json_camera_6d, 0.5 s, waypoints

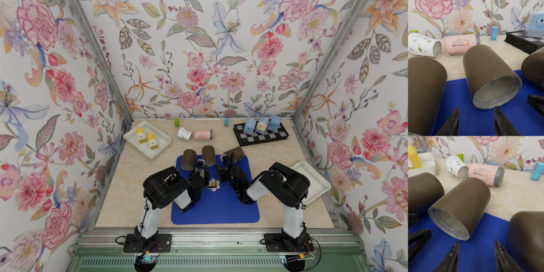R 87 157 953, -45 -45 77, 88 -36 30, 40. L -7 168 949, 20 -60 78, 98 14 -15, 39. Camera 883, -1 -64 -77
{"right": {"position": [0.087, 0.157, 0.953], "rotation": [-0.141, -0.816, -0.560, 0.883, -0.360, 0.302], "gripper": 0.040}, "left": {"position": [-0.007, 0.168, 0.949], "rotation": [0.016, -0.791, -0.612, 0.979, 0.136, -0.151], "gripper": 0.039}}

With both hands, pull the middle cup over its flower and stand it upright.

{"right": {"position": [0.062, 0.142, 0.988], "rotation": [-0.210, -0.806, -0.553, 0.860, -0.421, 0.288], "gripper": 0.039}, "left": {"position": [0.001, 0.138, 0.979], "rotation": [0.024, -0.786, -0.618, 0.984, 0.129, -0.125], "gripper": 0.039}}
